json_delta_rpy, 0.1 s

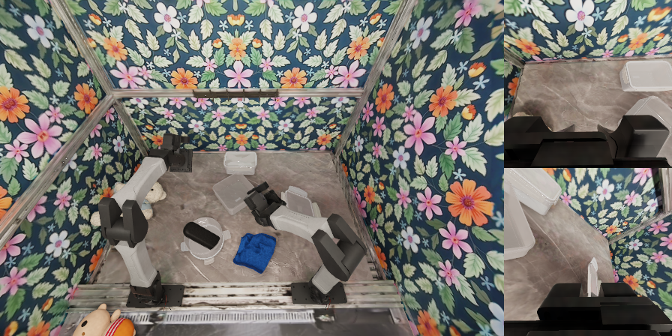R 325 -201 114, 77 -44 -46, 2 -71 70, 4. L 478 247 167, 62 -3 -79, -5 -100 0, 45. Camera -115 -54 906, 63 -1 -77, -1 -100 0

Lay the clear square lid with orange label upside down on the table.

{"right": {"position": {"x": 0.4, "y": 6.4, "z": -20.4}, "rotation": {"roll": -0.1, "pitch": 0.1, "yaw": 0.1}, "grip": 0.00}, "left": {"grip": 0.62}}
